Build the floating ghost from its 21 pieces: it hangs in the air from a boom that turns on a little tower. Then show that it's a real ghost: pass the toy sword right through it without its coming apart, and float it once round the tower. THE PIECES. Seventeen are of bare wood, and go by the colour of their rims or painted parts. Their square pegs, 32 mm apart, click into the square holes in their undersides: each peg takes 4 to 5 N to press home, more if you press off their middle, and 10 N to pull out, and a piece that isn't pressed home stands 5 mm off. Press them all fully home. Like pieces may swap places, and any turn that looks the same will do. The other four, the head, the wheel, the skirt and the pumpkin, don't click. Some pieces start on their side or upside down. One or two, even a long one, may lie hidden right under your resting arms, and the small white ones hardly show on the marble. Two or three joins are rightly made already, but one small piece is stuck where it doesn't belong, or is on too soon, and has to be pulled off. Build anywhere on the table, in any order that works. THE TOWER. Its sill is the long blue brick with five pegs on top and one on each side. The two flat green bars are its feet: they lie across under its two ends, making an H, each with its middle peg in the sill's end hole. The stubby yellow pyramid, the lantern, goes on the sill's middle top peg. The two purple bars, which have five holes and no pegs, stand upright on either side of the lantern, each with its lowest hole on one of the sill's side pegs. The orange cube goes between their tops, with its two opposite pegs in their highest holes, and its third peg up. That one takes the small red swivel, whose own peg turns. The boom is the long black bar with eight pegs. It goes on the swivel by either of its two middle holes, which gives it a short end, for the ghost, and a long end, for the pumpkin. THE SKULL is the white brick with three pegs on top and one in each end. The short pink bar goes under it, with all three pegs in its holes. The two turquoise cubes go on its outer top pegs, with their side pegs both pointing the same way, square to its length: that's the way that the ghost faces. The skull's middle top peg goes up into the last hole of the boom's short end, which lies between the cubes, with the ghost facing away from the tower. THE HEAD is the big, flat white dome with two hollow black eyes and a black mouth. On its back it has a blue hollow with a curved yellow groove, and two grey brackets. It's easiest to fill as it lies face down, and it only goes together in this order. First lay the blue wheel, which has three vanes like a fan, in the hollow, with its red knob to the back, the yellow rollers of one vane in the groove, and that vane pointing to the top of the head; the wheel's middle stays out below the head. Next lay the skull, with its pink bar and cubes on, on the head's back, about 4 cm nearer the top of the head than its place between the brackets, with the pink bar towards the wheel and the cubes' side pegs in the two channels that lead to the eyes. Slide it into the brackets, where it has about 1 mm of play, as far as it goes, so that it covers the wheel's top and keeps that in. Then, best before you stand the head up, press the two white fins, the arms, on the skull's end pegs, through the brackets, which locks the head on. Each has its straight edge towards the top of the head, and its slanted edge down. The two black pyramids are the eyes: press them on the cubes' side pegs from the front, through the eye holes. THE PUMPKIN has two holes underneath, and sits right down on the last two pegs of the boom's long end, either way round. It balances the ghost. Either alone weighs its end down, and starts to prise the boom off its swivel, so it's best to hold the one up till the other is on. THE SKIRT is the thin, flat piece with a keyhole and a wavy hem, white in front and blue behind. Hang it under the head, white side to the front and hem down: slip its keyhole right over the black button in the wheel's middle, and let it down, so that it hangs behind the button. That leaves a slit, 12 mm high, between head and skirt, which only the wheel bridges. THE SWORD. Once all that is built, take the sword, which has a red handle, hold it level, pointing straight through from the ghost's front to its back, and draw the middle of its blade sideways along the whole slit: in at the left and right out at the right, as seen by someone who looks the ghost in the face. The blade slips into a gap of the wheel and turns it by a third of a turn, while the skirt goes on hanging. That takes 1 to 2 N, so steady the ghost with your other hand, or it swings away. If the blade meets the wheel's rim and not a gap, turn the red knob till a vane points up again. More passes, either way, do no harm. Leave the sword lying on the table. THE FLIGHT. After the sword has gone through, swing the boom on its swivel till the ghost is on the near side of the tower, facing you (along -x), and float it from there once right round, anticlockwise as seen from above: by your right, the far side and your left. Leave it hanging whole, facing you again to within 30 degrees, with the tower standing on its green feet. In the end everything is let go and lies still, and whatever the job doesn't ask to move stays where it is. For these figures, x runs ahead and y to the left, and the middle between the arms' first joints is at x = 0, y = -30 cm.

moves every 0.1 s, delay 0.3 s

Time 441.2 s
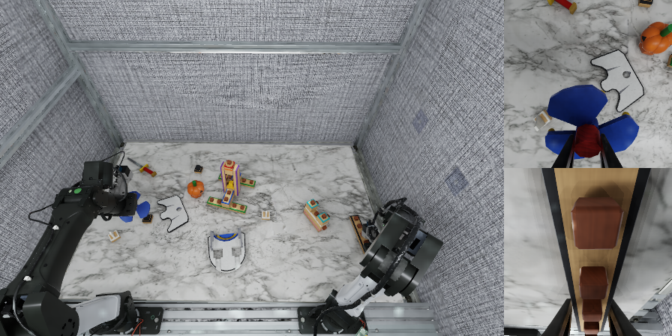C550 R605716320502598479599500511032 L404677355500588547600499500024

R500500501500500500470
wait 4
R500494500
R500487500
R497471502500497500490
R494456504501494500490
R487443508501487500490
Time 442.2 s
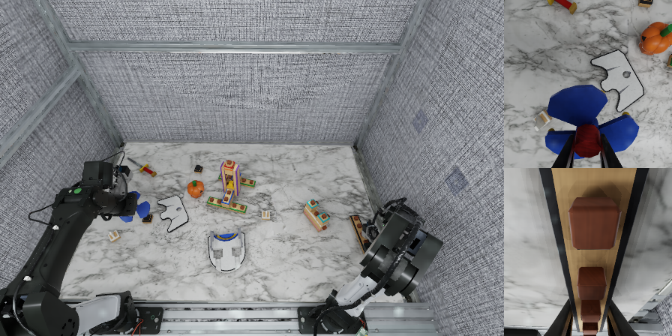C550 R604716320502598479599500511031 L404677355500588547600499500024

R479437510501480500490
R472441509500476501490
R470447506499474502490
R470454504498474502490
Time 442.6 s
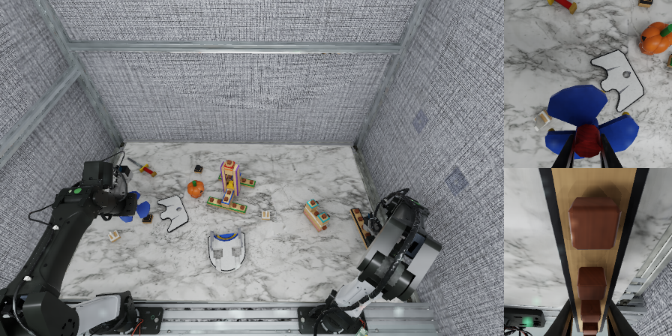C550 R604705323504598481598499518031 L404677355500588547600499500024

R472457506498473501490
R475460511500473500490
R477463514503473499490
R479466518505474497490
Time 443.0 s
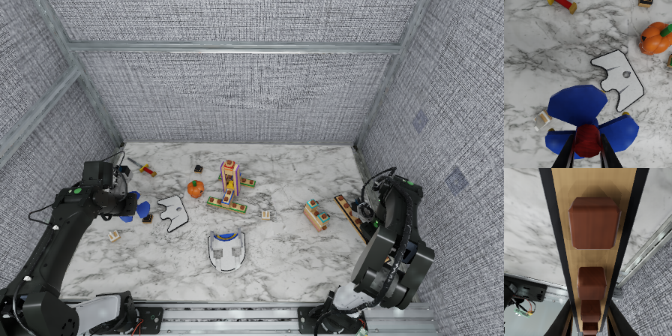C550 R596691329508598484590499543031 L404677355500588547600499500024

R480469521506474497490
R480471523507474496490
R480473523507474496490
R478478521505474497490
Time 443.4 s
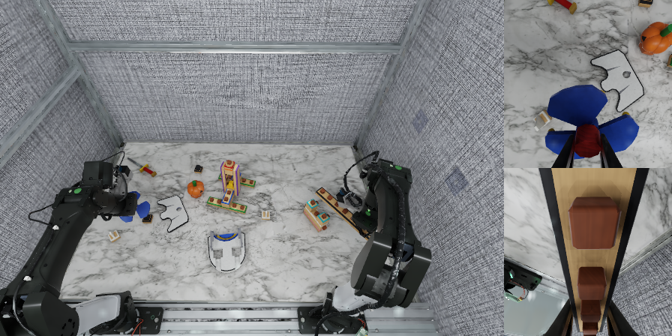C550 R588681337513599489575497566031 L404677355500588547600499500024

R477480521504473497490
R477484519503473497490
R477488517501473497490
R477492513500473497490
